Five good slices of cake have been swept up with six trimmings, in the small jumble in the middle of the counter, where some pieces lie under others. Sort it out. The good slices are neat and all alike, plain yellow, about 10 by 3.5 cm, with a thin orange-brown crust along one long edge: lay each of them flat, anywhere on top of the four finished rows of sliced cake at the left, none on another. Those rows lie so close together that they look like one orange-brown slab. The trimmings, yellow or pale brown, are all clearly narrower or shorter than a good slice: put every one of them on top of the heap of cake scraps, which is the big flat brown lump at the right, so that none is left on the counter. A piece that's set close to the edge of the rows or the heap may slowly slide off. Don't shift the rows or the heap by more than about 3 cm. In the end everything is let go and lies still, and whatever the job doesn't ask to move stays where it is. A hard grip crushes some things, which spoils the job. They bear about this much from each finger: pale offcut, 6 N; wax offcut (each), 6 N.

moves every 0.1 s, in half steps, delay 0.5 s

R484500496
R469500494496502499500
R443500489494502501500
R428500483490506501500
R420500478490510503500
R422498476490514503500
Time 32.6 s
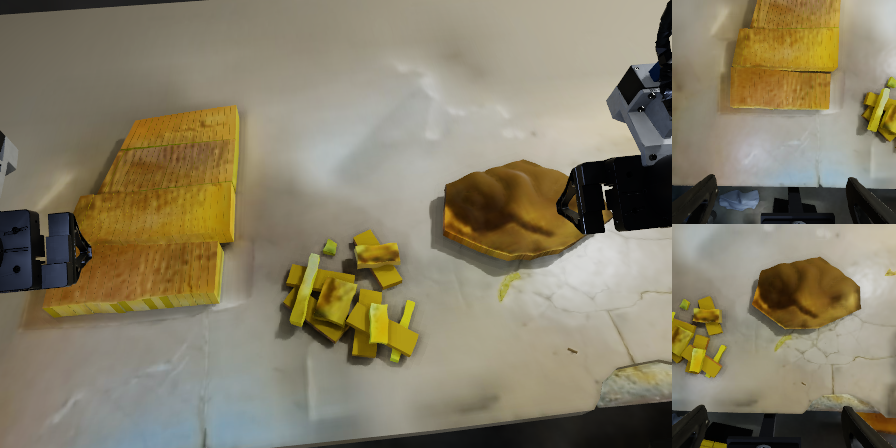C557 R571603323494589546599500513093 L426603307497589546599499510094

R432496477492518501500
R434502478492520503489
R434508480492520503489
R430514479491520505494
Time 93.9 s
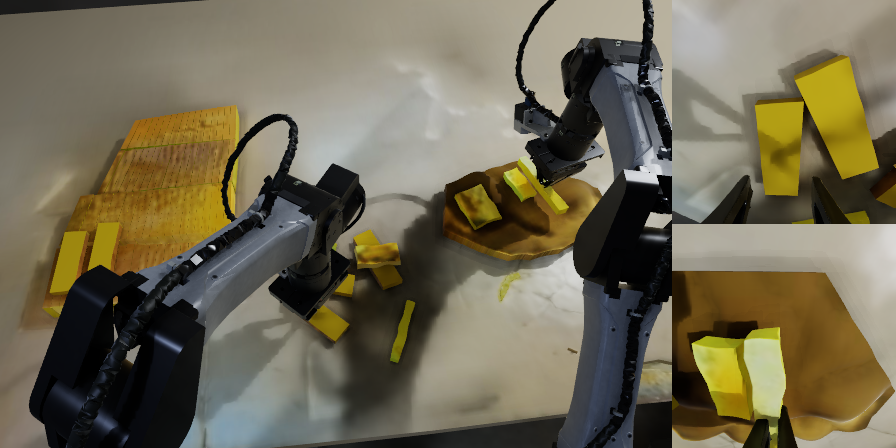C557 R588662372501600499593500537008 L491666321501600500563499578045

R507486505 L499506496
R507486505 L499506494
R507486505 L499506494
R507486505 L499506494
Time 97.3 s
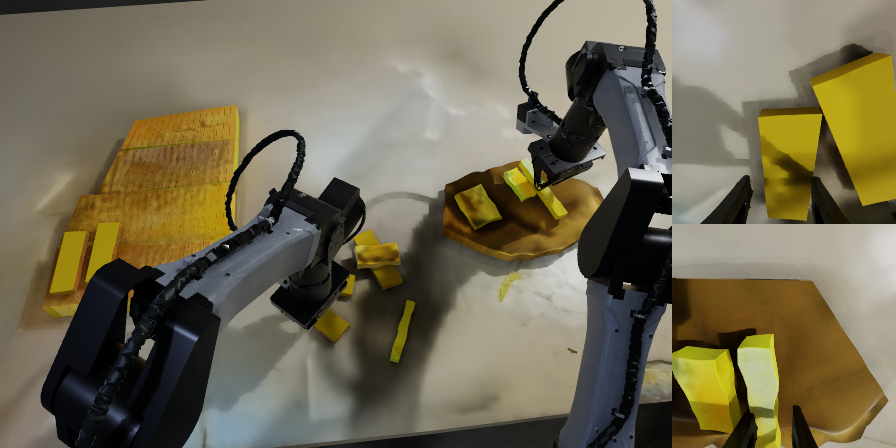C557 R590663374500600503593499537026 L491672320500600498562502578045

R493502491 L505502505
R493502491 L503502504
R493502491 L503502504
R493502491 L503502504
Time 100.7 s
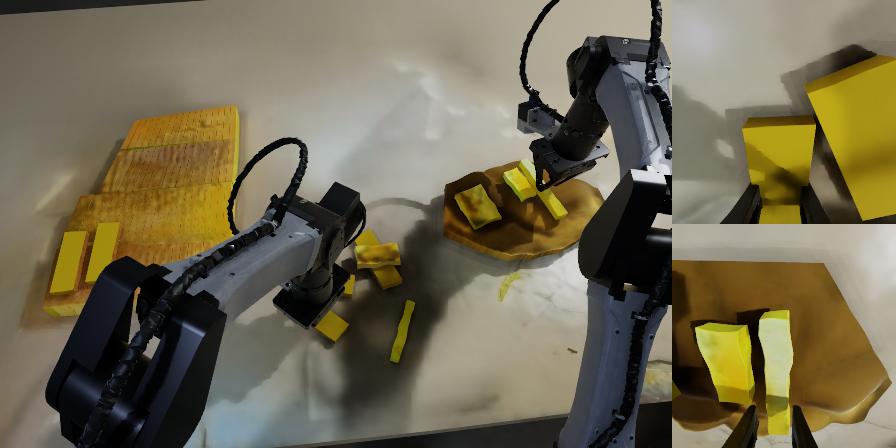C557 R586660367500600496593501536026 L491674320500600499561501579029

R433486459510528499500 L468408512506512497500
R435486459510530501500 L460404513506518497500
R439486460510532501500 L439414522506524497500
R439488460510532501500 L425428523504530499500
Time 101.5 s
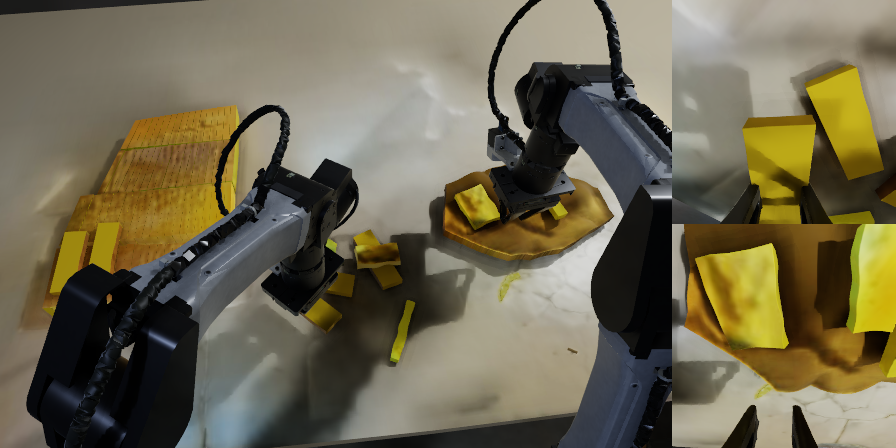C557 R567655350501600497598500520026 L487662322500600498564502576029

R440496450504530502500 L424458529508542497500
R448492461506524503500 L436458524510534497500
R450492463508526503500 L436458526510536497500
R448494461506530503500 L434460528510540497500
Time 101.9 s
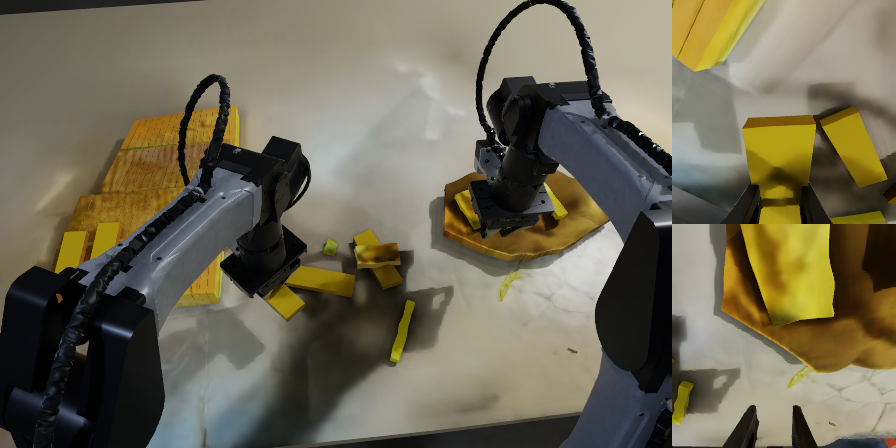C557 R560655344501600498599499511026 L475659324499600496571504571029

R442498450504532502500 L423460533511544495500
R450496463504526502500 L438464528510536497500
R452498464504526502500 L438470526508536497500
R451502459503528504500 L436476526506540499500
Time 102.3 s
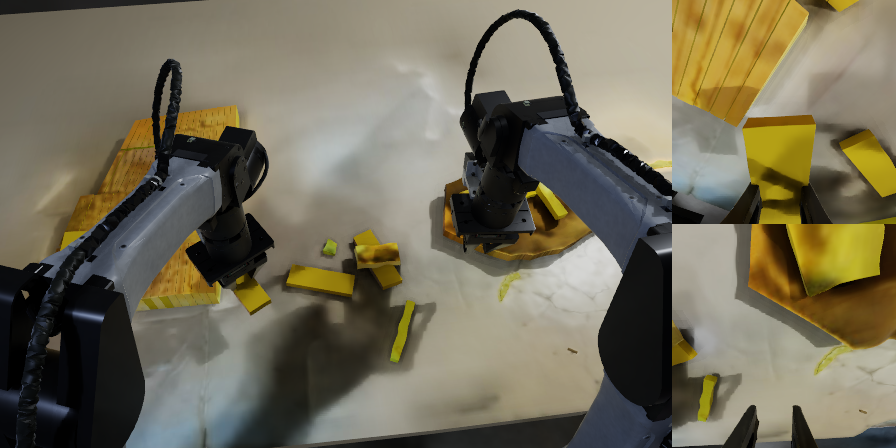C557 R551655337501600498600499500026 L463659327499600495580504559029

R444504449503528504500 L426478531506544497500
R453502460503522504500 L438484528506534499500
R454504464505524505500 L436492526502534498500
R454510464504524502500 L434496528502538498500
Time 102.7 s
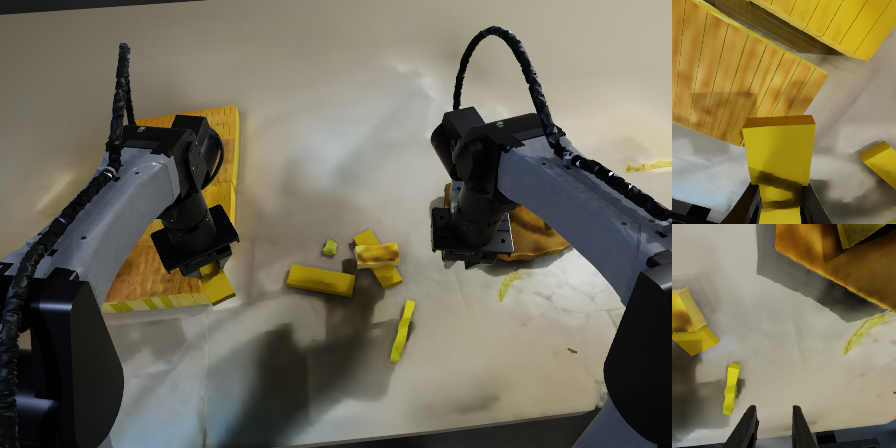C557 R543655330501600498599499490026 L451657330500600497588502547029

R449516455504526502500 L425496535502540498500
R456512466504520502500 L438494526504532499500
R467522476504520502500 L438496524504530499500
R474528483503520504500 L444498525504530499500
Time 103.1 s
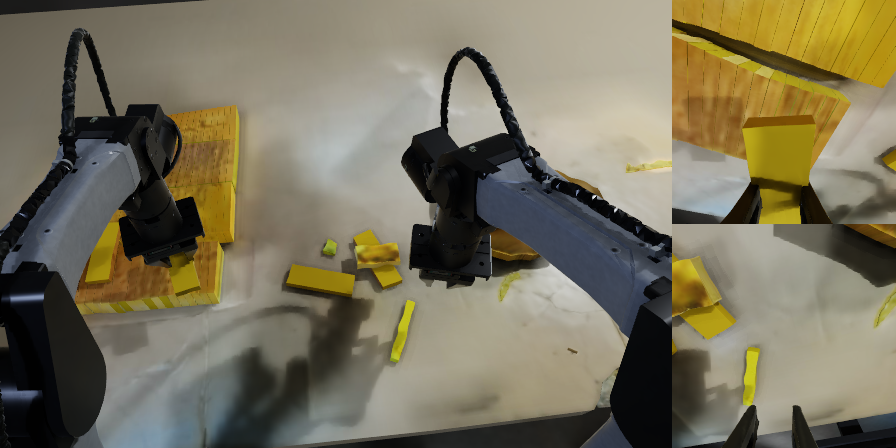C557 R536656323501600498598499481026 L440655333500600498594501535029

R476534483503518504500 L444500531504528499500
R477526487503512504500 L454500526504522499500
R482526496505508505500 L469510520502518498500
R488526500504506502500 L484514518502516498500
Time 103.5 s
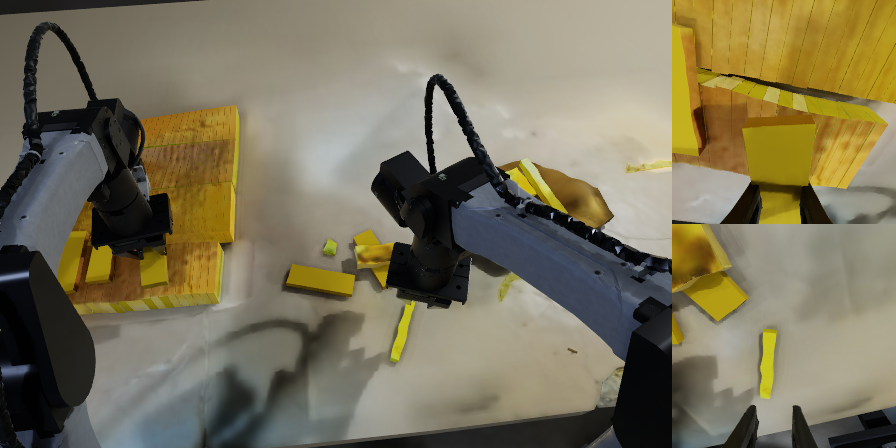C557 R529658317501600498597498474026 L429656336500600498597501522029

R492530499502506502500 L490518519504512499500
R494528499 L491516523506510499500
R496530498 L489512523508508499500
R497530496 L490514519506506499500
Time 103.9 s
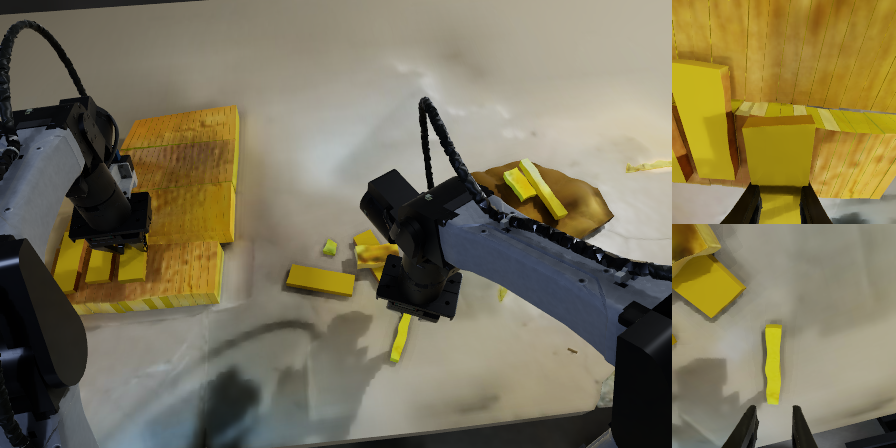C557 R527663315501600499595499469026 L422658339500600498599500513029

R497530496 L490516517506504499500
R497530496 L492520515504504499500
R497528494 L494522513
R497524494 L495518511
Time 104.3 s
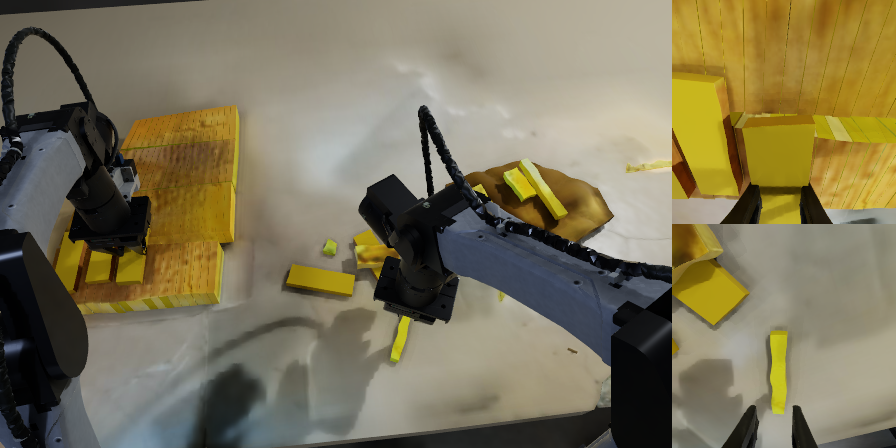C557 R526665316500600500595501468026 L421661340500600497600500510029

R497520494 L495512509
R497516494 L495506509
R499516492 L495504509
R499516492 L495504507
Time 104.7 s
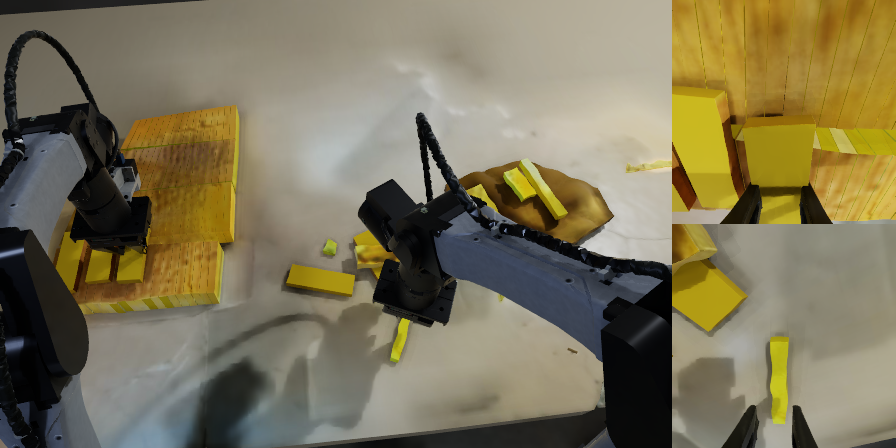C557 R526668316499600501594501467026 L421663342500600499600500509029

R499514490 L495504507
R499514490 L495504507
R499514490 L495504507
R499514490 L495504507
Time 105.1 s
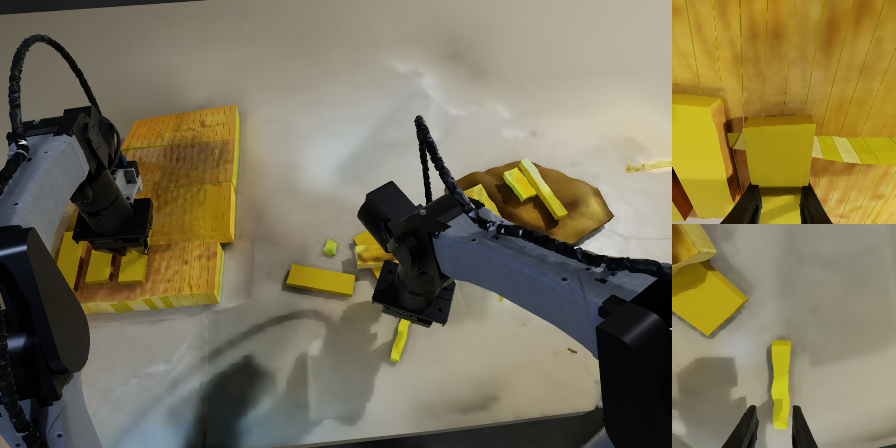C557 R526668316499600501594501467026 L421664342500600499600500509029

R499514490 L497504506
R499514492 L499502506
R499510496 L501500504
R498504498 L502498502
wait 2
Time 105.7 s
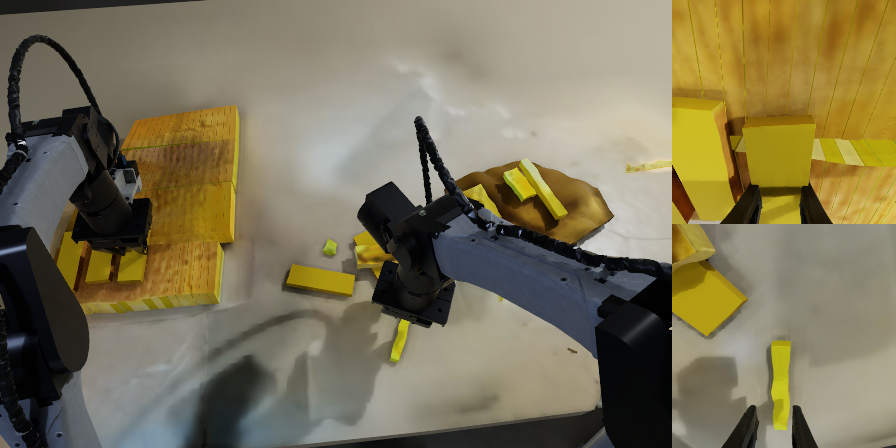C557 R526669316499600501594501467026 L420664342500600499600500508029

hold
hold
hold
hold
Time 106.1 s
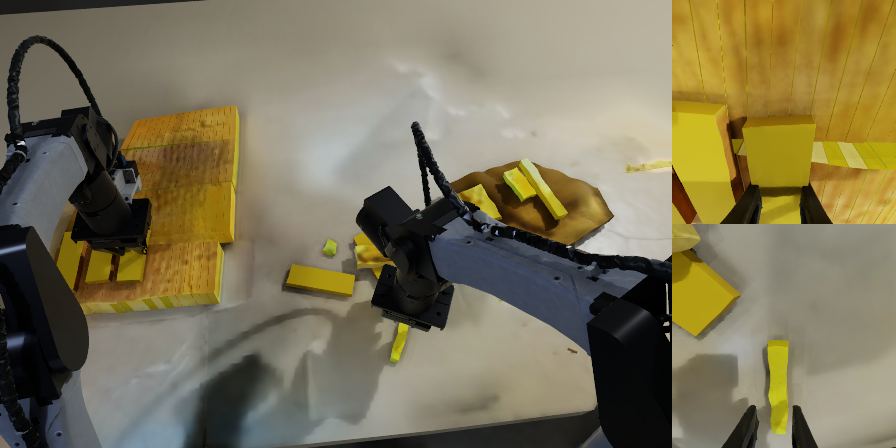C557 R526670315500600500594500466026 L420664342500600499600501507029

hold
R500500498 L502498502500500498516
R501500496502498500500 L502498502500500498516
R501502494 L502498502500500498510
R501502496
R498504500502498500500
R498506502
R498510504
R500514502
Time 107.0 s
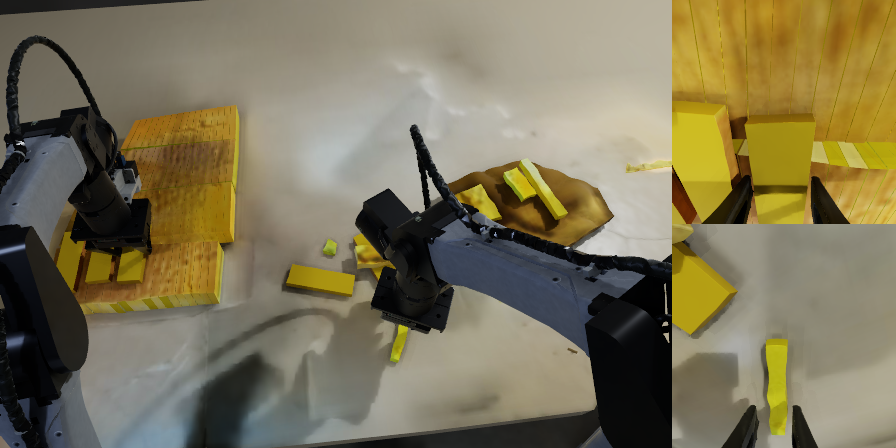C557 R526671314500600499594500467026 L420664342500600499600500507044

R499512504
R499512504
R499512504
R502510502
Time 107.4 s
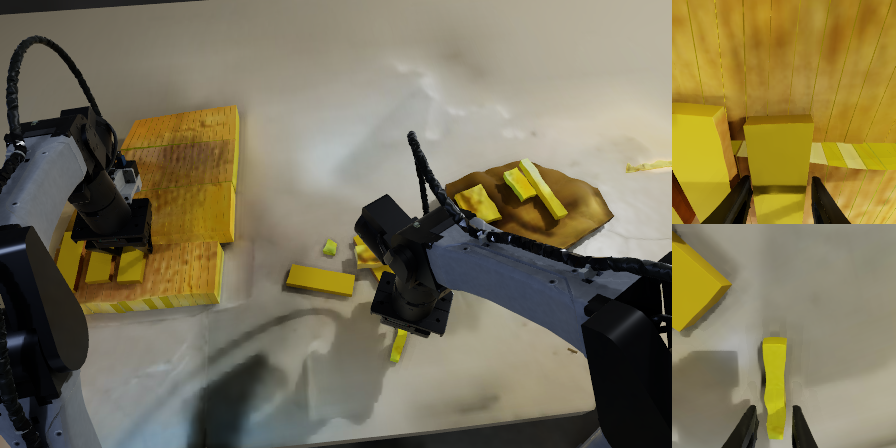C557 R526672313500600499595500467026 L420664343500600500600500507045

R502508502
R502506502
R502504502
R502504500
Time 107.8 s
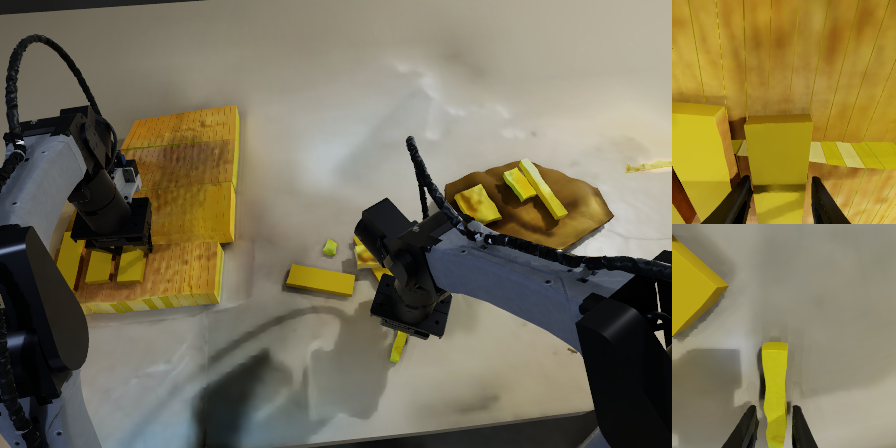C557 R526674314500600500595500467026 L420664343501600499600500507045

hold
hold
hold
hold
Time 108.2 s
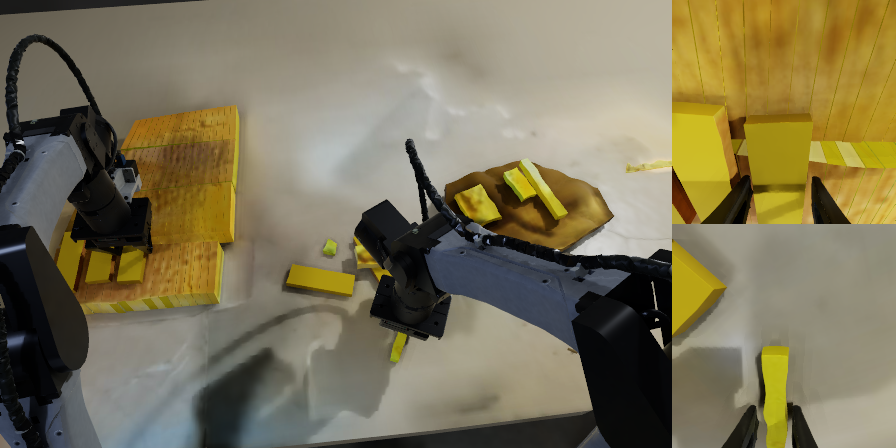C557 R525675314500600500595500467026 L420664343501600499600500507045

R502502502500498500488 L500484500
R502502500500498500488 L500468500
R502500500500498500493 L518452498502496500500
L535446490500492500500
R502490500 L565456482498480500500
R502480500 L587456481500468500500
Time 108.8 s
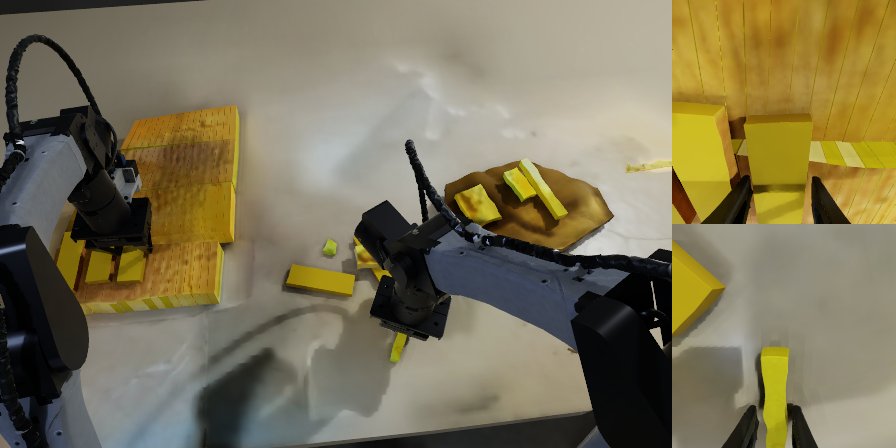C557 R525675314500600500595500467021 L420664343501600499600500507045

R502476500 L585456485504466501500
R502454502 L585458481506458501500
R499432504 L582466476504448501500
R497430508 L563474478504454501500
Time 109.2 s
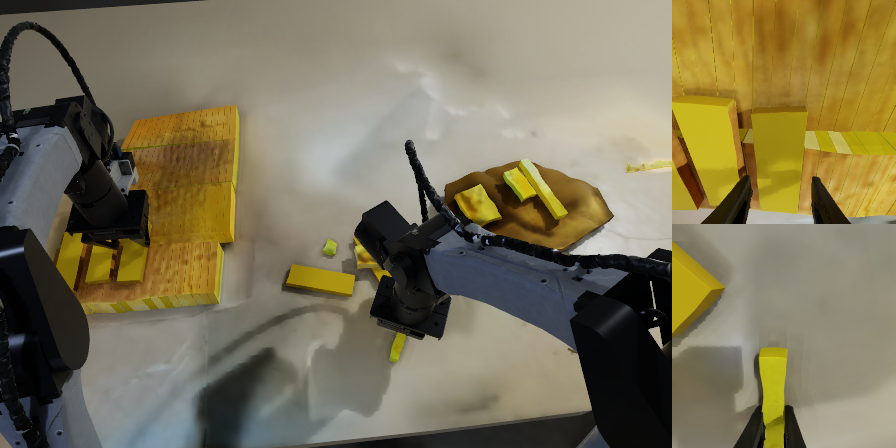C557 R525675314500600500595500467016 L421660343501600499600499509045

R510418515506494503500 L563476480504452501500
R524410519504488501500 L567478480504452501500
R524416521502486500500 L556476485506456501500
R540426535502482500500 L556476485506458501500
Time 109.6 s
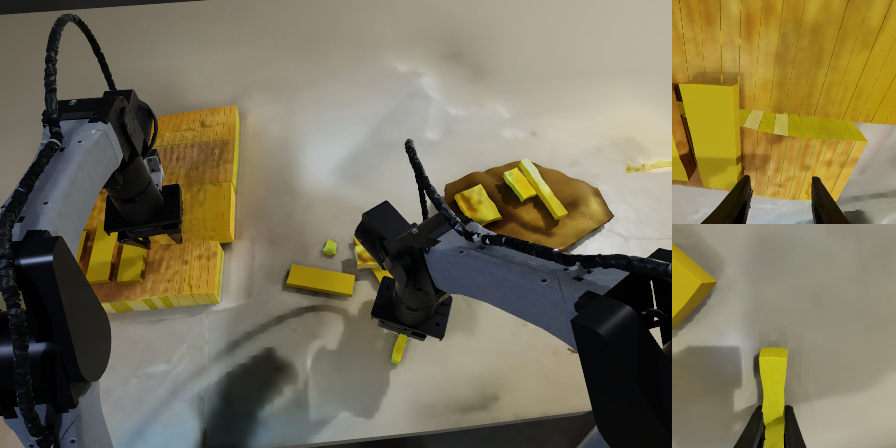C557 R526674313501600498595499467016 L435657342501600498598500521045

R553438541500476498500 L552476486508456501500
R564444550500472498500 L554476485508454501500
R565454559500466498500 L558478485508454501500
R565470561500462498500 L560478485506456501500
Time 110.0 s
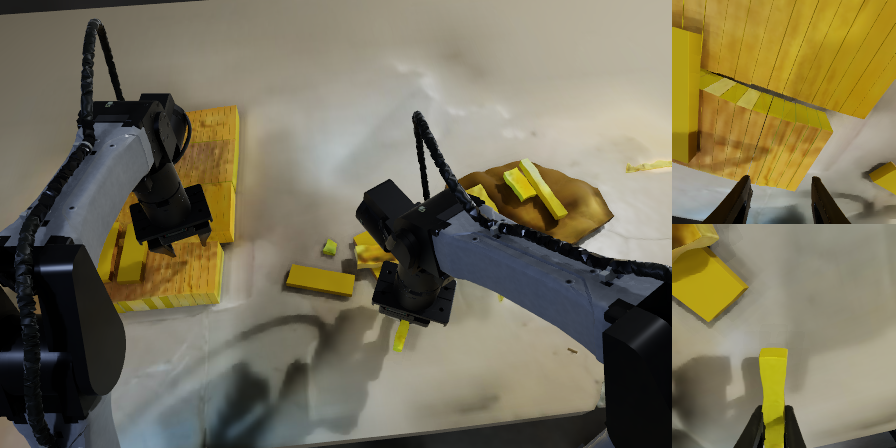C557 R526665316500600499595500470016 L445657340501600497591501540045

R567482559498460498500 L558478487506454501500
R548486538498468498500 L538478489506464501500
R545486542500466498500 L538478489506464501500
R548486548500464498500 L542478487506462501500
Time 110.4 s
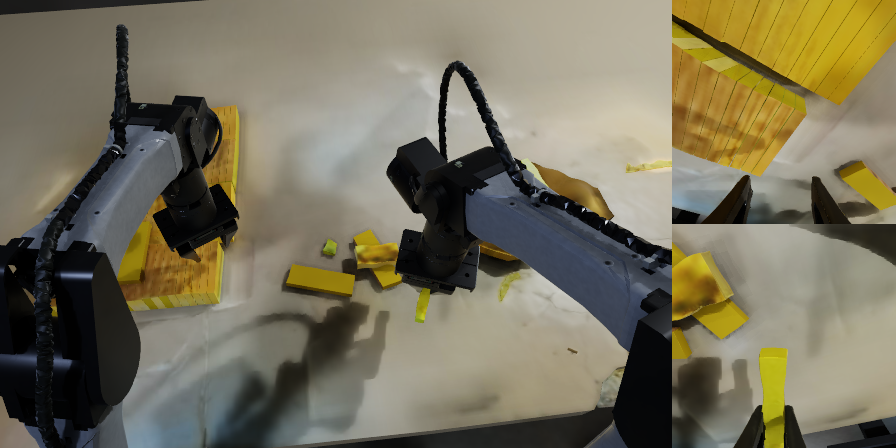C557 R535655325499600501598502478016 L455657338501600497581501558045

R556486564500462498500 L552480486506460501500
R548488550500470498500 L544480489506468501500
R549488546500468498500 L544480489506466501500
R553488547500466498500 L545482492506464499500
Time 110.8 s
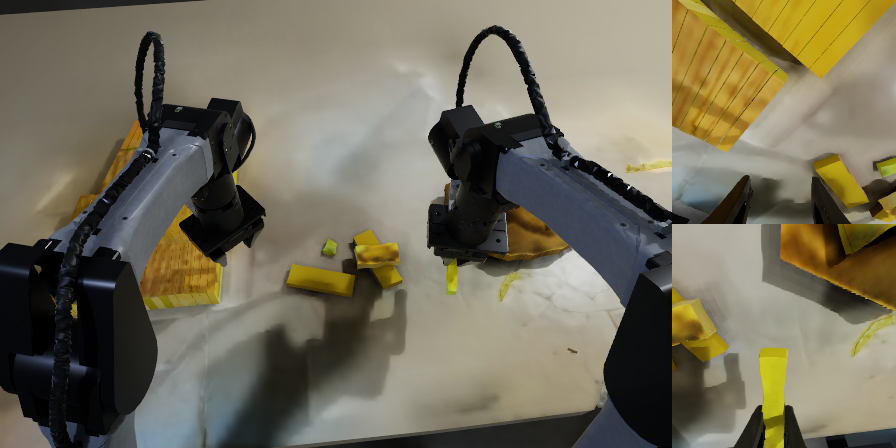C557 R543655333499600500599501489016 L462657337501600497572502569045

R561488562502462498500 L553482493506460499500
R551490547502472498500 L543484493506468499500
R549492544500472498500 L551488494506466501500
R551492547498470498500 L555496493504462501500
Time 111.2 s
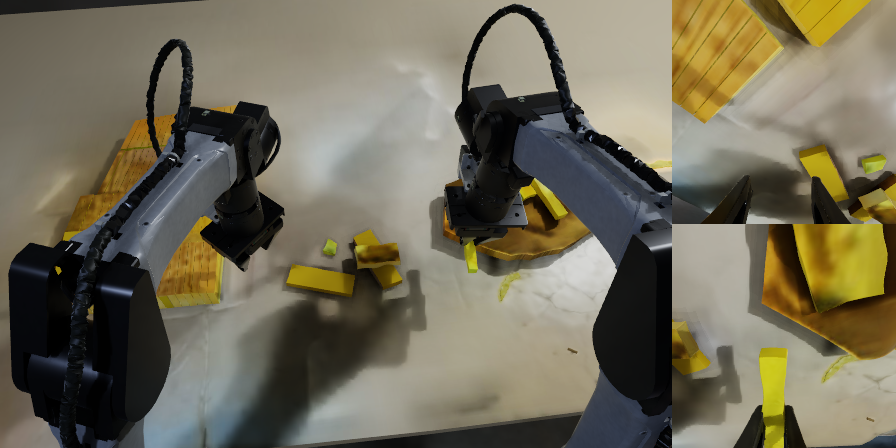C557 R551655342500600500600500504016 L470657336500600497560502580045

R557494562500468498500 L563500494504458501500
R567502561500470498500 L574518491502458502500
R562506550498472498500 L569530493500458502500
R551504543498474498500 L561534496500460502500
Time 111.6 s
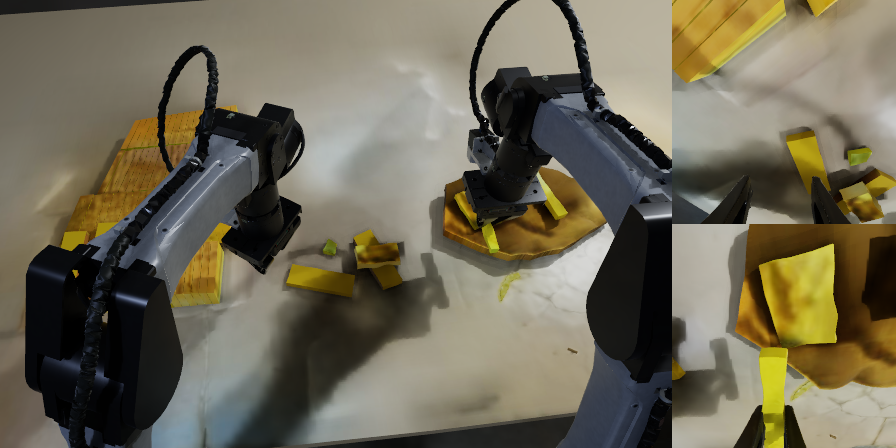C557 R559655350500600501599500515016 L476656335501600498549501587045

R531500524498480500500 L536522499502468502500
R519506512498486500500 L520522504502478500500
R511512505496490499500 L507524507504484501500
R509516509498492500500 L505530507502490502500
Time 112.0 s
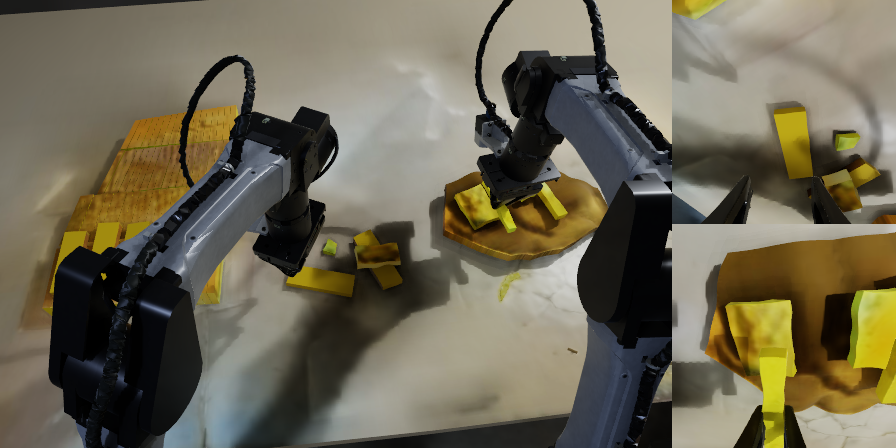C557 R568656361500600502596500529016 L488657333501600499533500594045

R508518513500494500500 L504536501500492502500
R508512513 L501538496498492504500
R508510515 L499536494498494504500
R508512513 L499532494498496504500
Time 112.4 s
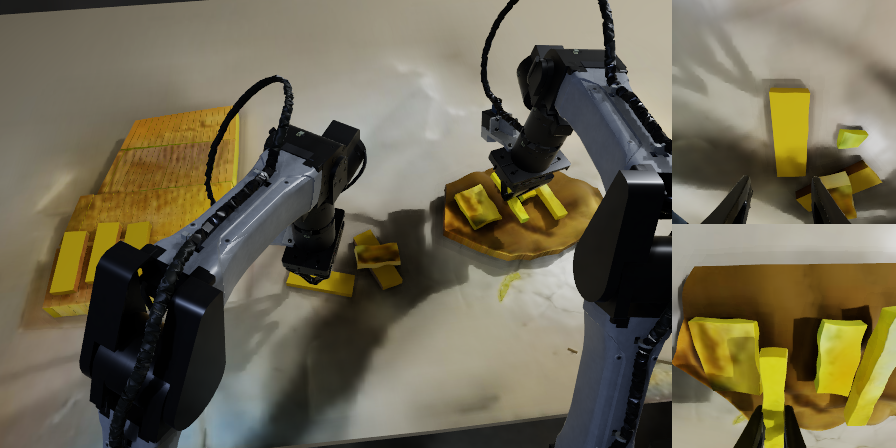C557 R571658364500600501594500535016 L493660334502600500523500597045

R509518511 L499532492498496504500
R509520509 L497532492498496504500
R507516505 L497526490495496505500
R508512503 L495520489495496505500
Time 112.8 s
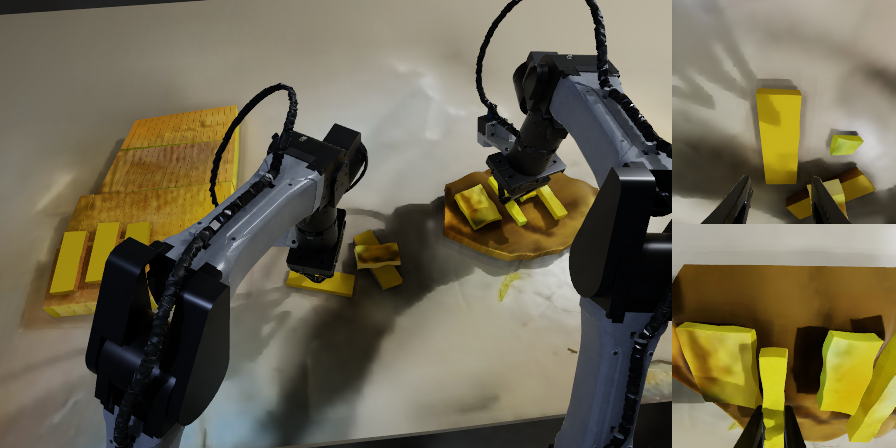C557 R571661365500600500593500537016 L494664336502600501520498598045

R508506501 L495516489498496504500
R508504501 L495510491
R508504501 L497508490
R508504501 L498506488
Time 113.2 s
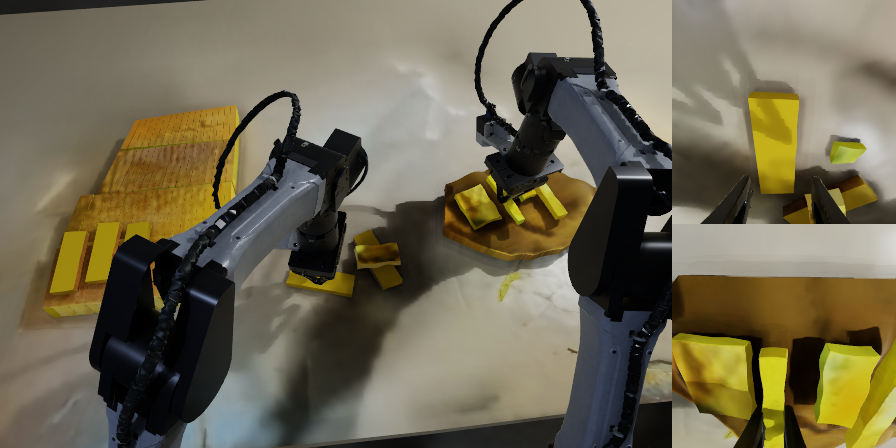C557 R571663367500600501593500537016 L494666336503600502520498598045

R508504501 L496506487498498504500
R508504501 L494506487498498504500
R508504501 L494506487498498504500
R508504501 L496506487498498504500
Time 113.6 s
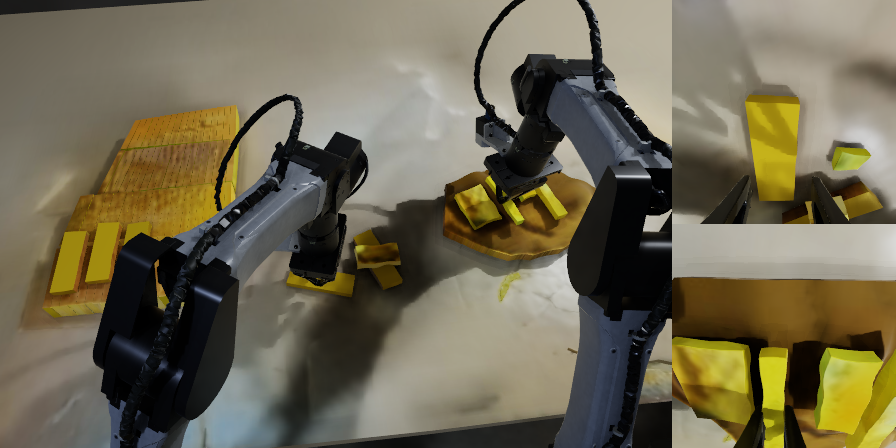C557 R571663367500600501593500537016 L494668336502600501520498598045

R506502501 L496506487498498504500
L496506487498498504500
L496506487498498504500
L496506487498498504500
L495504489
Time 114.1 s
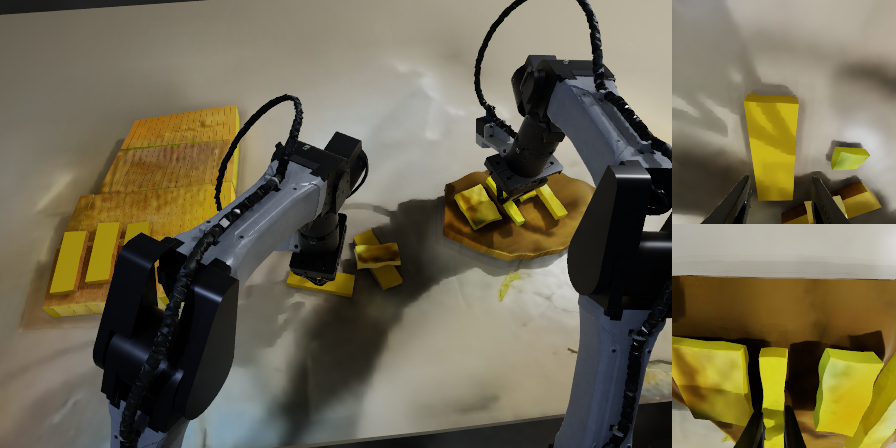C557 R572664367500600501593500538016 L494668336502600501520498598045

L497502492
L499498496
L500496500
L502492502
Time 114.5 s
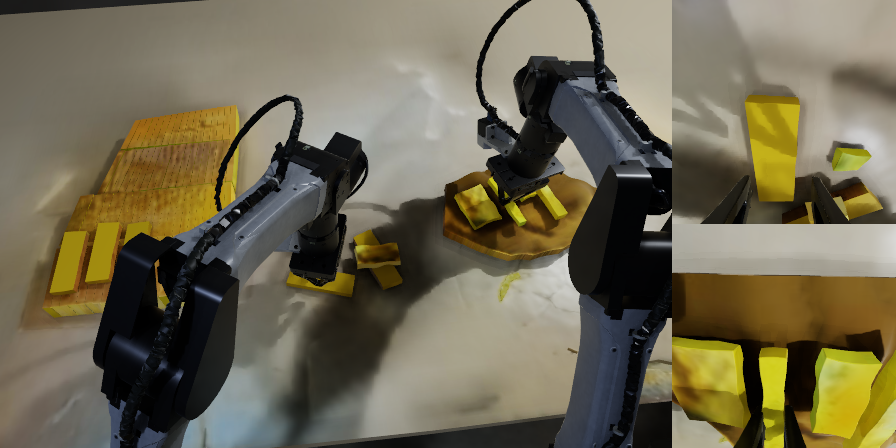C557 R572664367500600500593500538016 L494668336502600501520499598045

L502492502
L502492502
L500492502
L500492502
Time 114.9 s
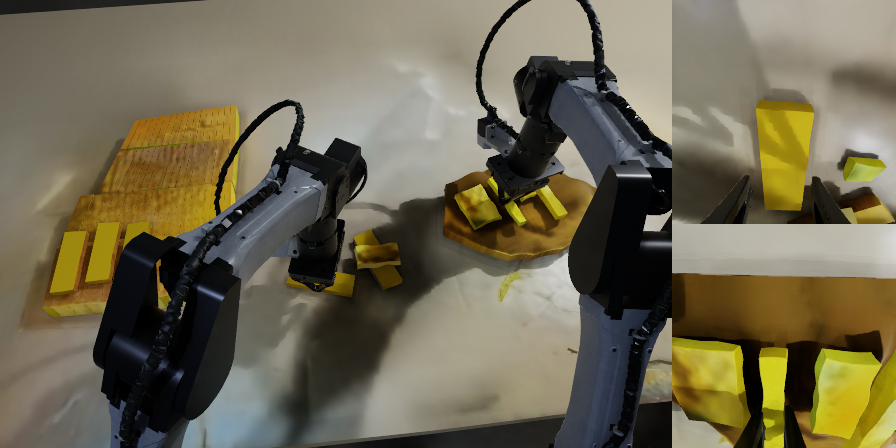C557 R572664367500600501593500538016 L493670334501600499519501598045

L500492502
L502492502
R500498500500500500510 L502500502
R500498500500500500510 L501506504
R500498500500500500506 L501506504
L502508502
L502514502
L500514502
L500514502
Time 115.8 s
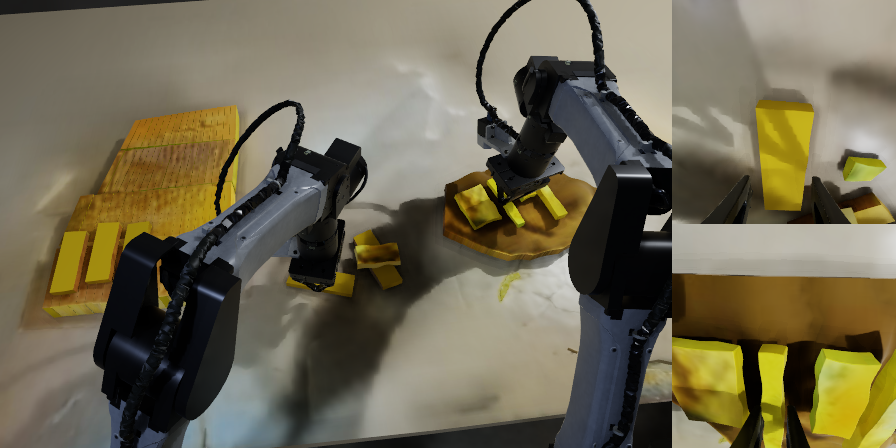C557 R572664367500600501593500538022 L493670334501600499519501598045

L500516502
L500518500
L500516502
L500512502
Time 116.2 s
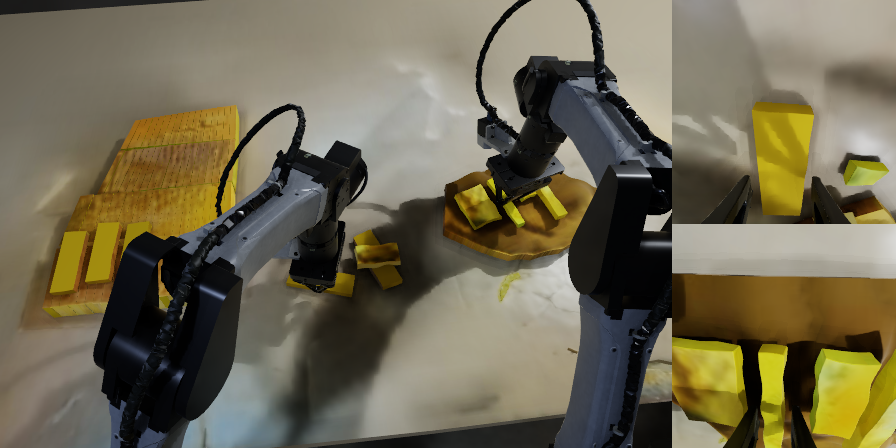C557 R572664367500600501593500538025 L494671335502600500519500598045

L500510502
L498510500
L498510498
L498510498
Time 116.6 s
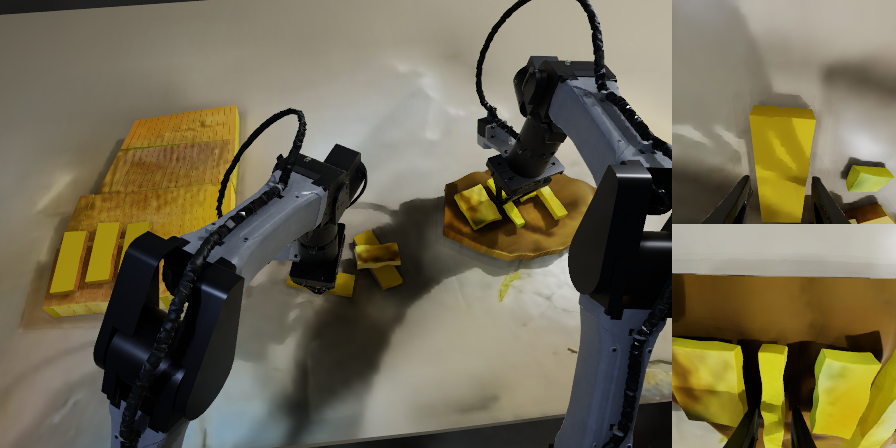C557 R572664367500600501593500538025 L494673335502600500519499598045

L498510500
L498510500
L498510498
L498510498
L498510500
L498510500
L498510500
L498510500
L498510500
L498510500
L498510500
L498510498
L500508498
L500506498
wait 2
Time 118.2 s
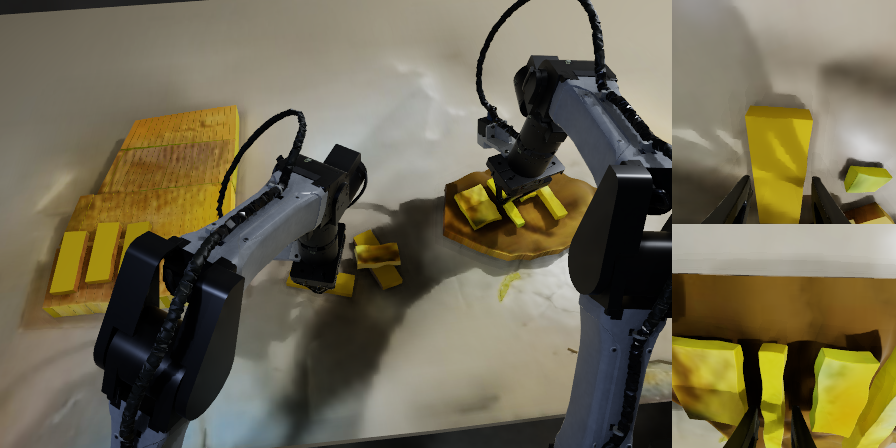C557 R572664367500600501593500538025 L494673335502600501519499598045

hold
hold
hold
R500494500 L500504498
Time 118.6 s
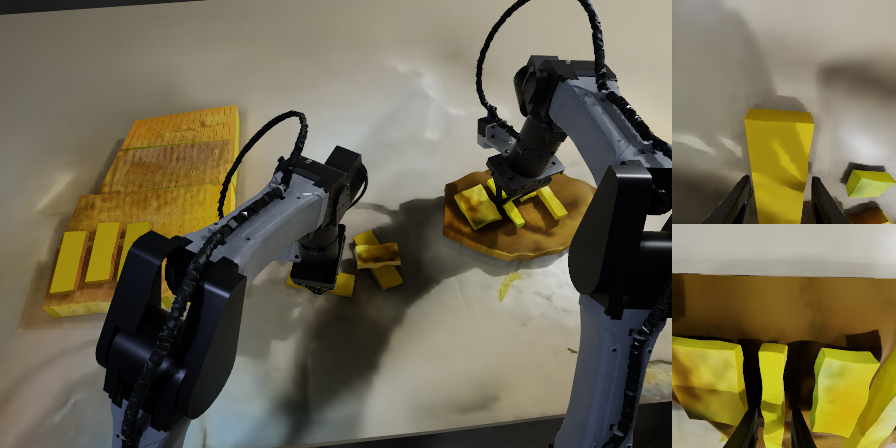C557 R572664367500600501593500538025 L494674335501600501519499598045

R500488500 L500504500
R498478500 L500502500500500502482
R496474498 L500500500500500502482
R491466493498498500500 L500500500500500500490
R487460488
R465462477496484499500 L500484500
R442466466496472499500 L500472500
R425474458496460499500 L500446500
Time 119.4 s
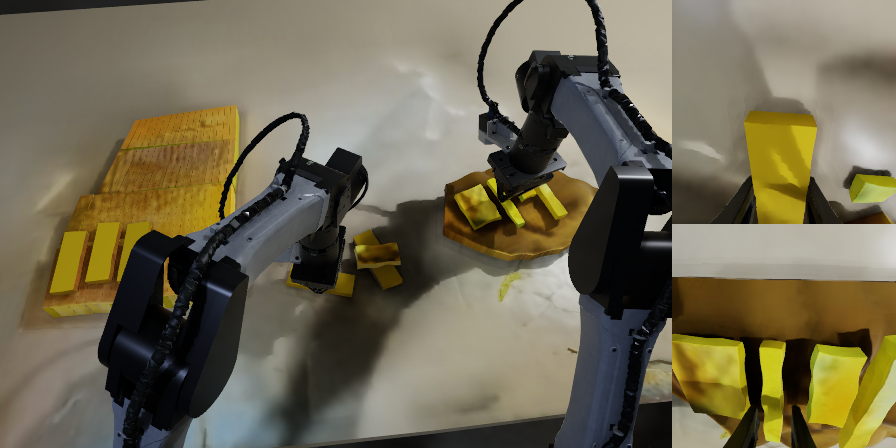C557 R572661368500600502593499538025 L494674335500600500519500598029

R423470456498454500500 L500420502
R436468462502454500500 L481402506502512498500
R448472467504458501500 L461398503502524500500
R461480473504466501500 L456410496500528500500
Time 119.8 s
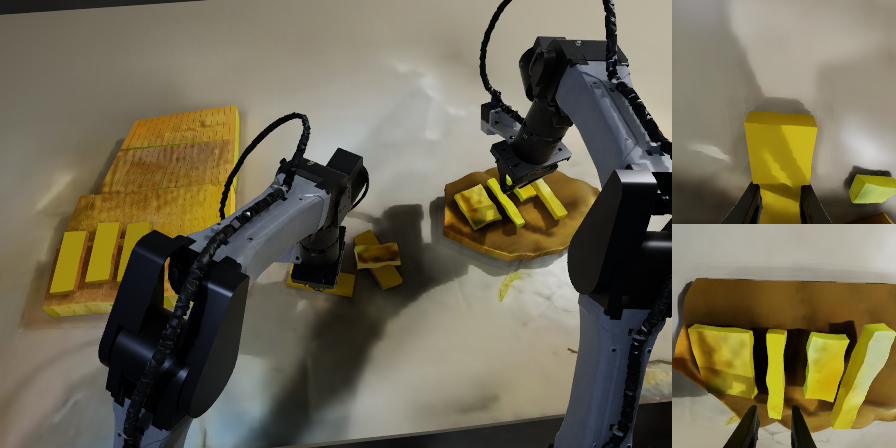C557 R570657367500600501591499542025 L494674335500600500519500598029

R459484477504464501500 L435412502502536498500
R454484480506460501500 L424410509506546497500
R464484483506468501500 L438422508509540495500
R460482483506466501500 L436430508509546495500
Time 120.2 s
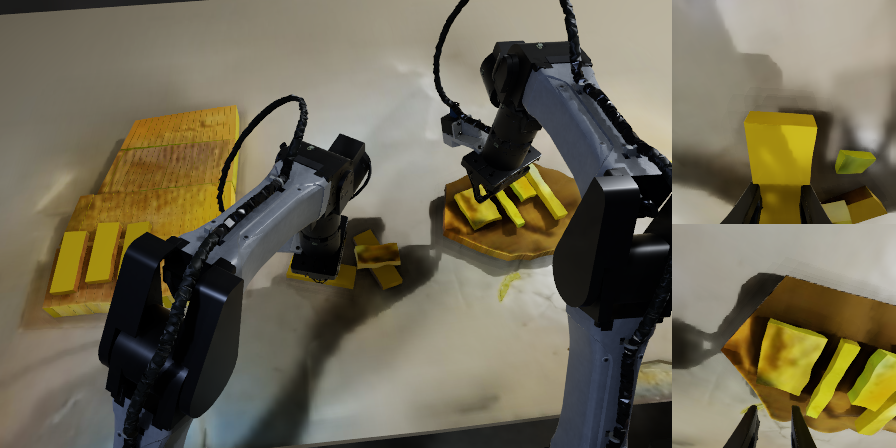C557 R559655362500600499580500560025 L494668335500600500521500598029

R458482481508462501500 L433442506506552497500
R451482476506456501514 L423450502506560499500
R443484473506452501514 L415454501506562499500
R442484477506452501508 L415456503506564497500
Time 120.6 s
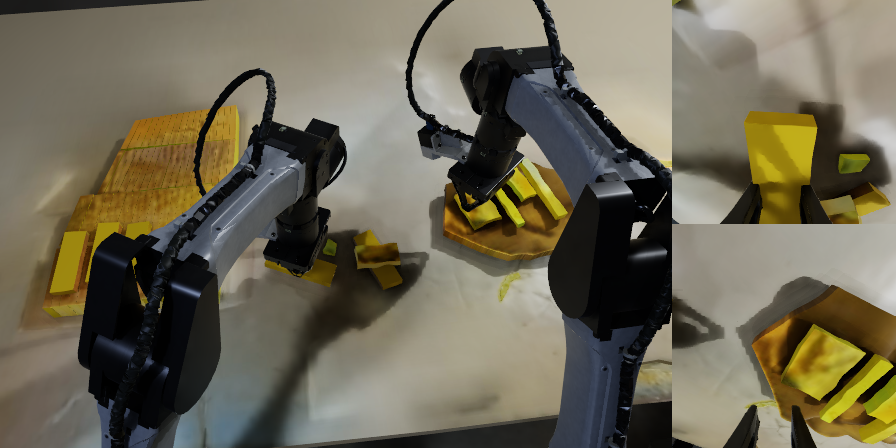C557 R552655358501600497566502575025 L483661336499600497537503593029

R445486475506452501500 L419456506508566497500
R447486473506452501500 L422458508508568497500
R445486473506452503500 L423460506508568497500
R443488473506452503500 L422460508510570497500
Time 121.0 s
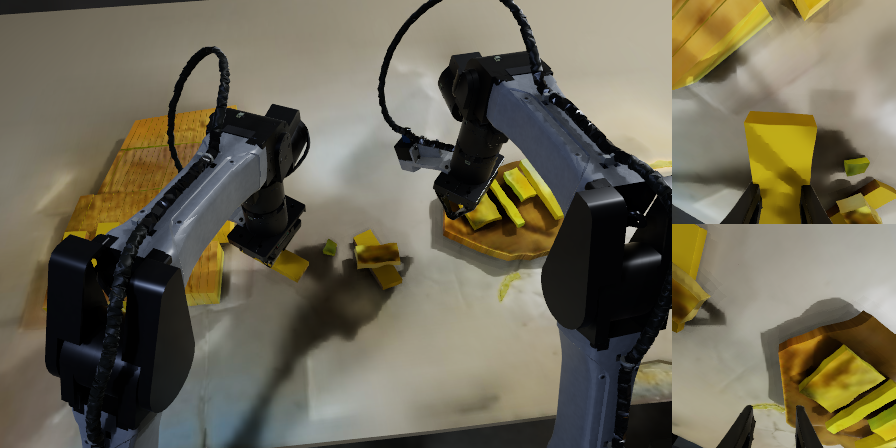C557 R545654355501600498551502586038 L472659337499600496557503582029

R441490472506450503500 L418462508510568497500
R438494468506450503514 L416462510510568497500
R434494467506450503513 L411462515512568498500
R439504474506456503507 L413468517512566498500
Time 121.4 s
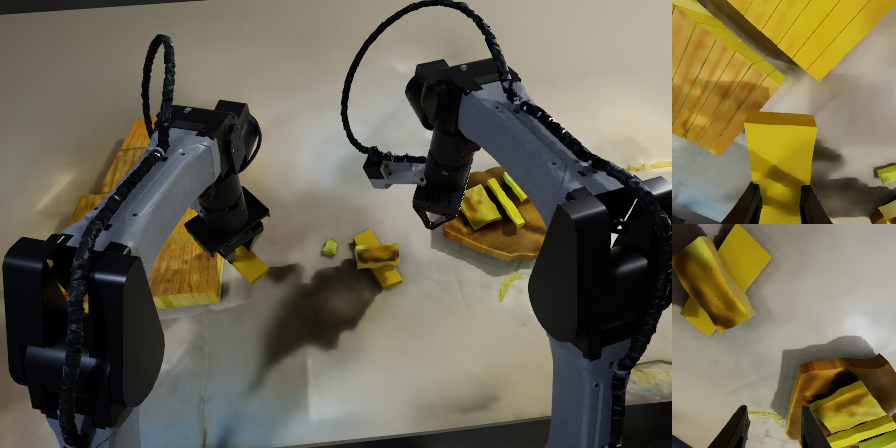C557 R537654352501600498531502595038 L461659338500600496575503566029

R448510481506464503500 L421472518512558498500
R461516487504472502500 L435476522512552500500
R477512491504482502500 L461476523512538500500
R486518496502490502500 L476488527512528500500
